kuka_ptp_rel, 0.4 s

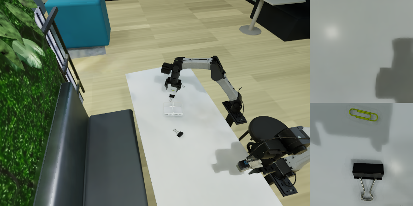R joints -32 133 122 -73 0 86, 405 -477 77, 8 -5 -100, -89 45 -9, 71. L joints -2 74 76 -74 -2 -6, 262 226 204, 30 2 -95, 7 -100 0, 26. Camera 727 422 979, -14 -66 -74, -98 22 -1

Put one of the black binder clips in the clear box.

R: PTP_REL {A1 -0.01, A2 5.68, A3 -0.04, A4 0.66, A5 0.09, A6 0.12}
R: GRIP(69.9)
L: GRIP(25.6)
